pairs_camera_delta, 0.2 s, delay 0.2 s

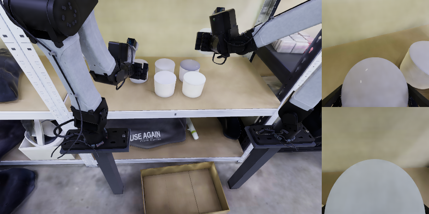R 202 -280 714, -3 -44 90, 100 4 5, 89. L -106 -177 751, 25 -31 92, 95 23 -18, 94. Camera 970, 3 -69 -72

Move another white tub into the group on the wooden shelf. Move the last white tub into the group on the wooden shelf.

R: position x=-42 y=+29 z=-6 rotation rx=-2.5 ry=+1.7 rz=-2.3 grip=-17 | L: position x=-11 y=+26 z=-25 rotation rx=-3.6 ry=-1.1 rz=+0.9 grip=+1
